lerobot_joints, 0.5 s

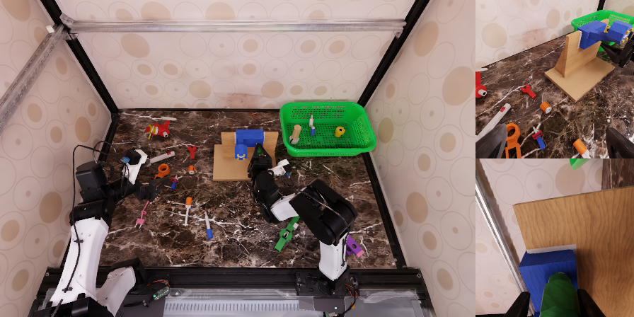R joints 46 112 41 74 38 98, 420 -87 155, 100 3 3, 2 16 -99, 41. L joints 14 55 40 -20 51 28, 295 246 222, 70 -62 -36, -66 -75 1, 90. Camera -89 -15 912, 53 0 -85, 0 -100 0
{"right_j1.pos": 46.2, "right_j2.pos": 111.6, "right_j3.pos": 40.6, "right_j4.pos": 73.9, "right_j5.pos": 38.1, "right_j6.pos": 97.5, "right_grip.pos": 46, "left_j1.pos": 13.8, "left_j2.pos": 55.5, "left_j3.pos": 39.6, "left_j4.pos": -19.9, "left_j5.pos": 50.6, "left_j6.pos": 28.2, "left_grip.pos": 100}

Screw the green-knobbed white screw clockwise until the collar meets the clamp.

{"right_j1.pos": 46.5, "right_j2.pos": 112.8, "right_j3.pos": 41.2, "right_j4.pos": 74.0, "right_j5.pos": 40.1, "right_j6.pos": 26.2, "right_grip.pos": 41, "left_j1.pos": 13.8, "left_j2.pos": 55.5, "left_j3.pos": 39.6, "left_j4.pos": -19.9, "left_j5.pos": 50.6, "left_j6.pos": 28.2, "left_grip.pos": 99}
